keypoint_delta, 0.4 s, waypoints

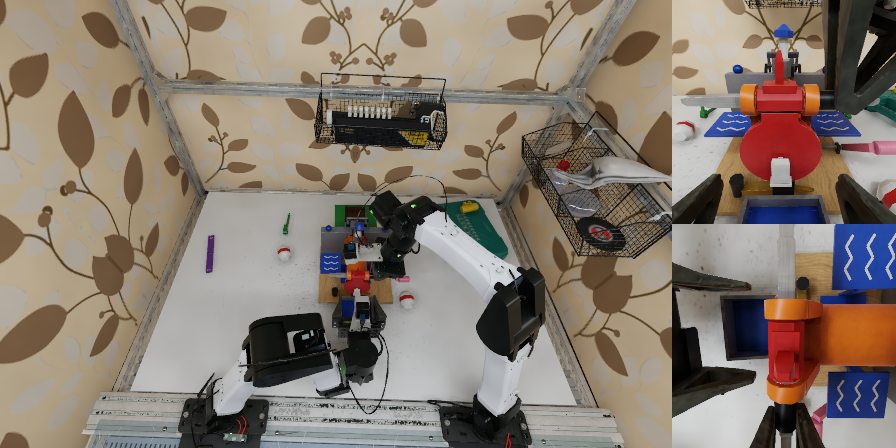R 116 715 427, -25 97 -3, 2 3 100, 15. L 66 769 382, 1 1 100, 100 1 -1, 85. Camera 879, 1 77 64, 100 -1 0

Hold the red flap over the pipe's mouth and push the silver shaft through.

R500500500500500515500500485 L499494497512506497503500504
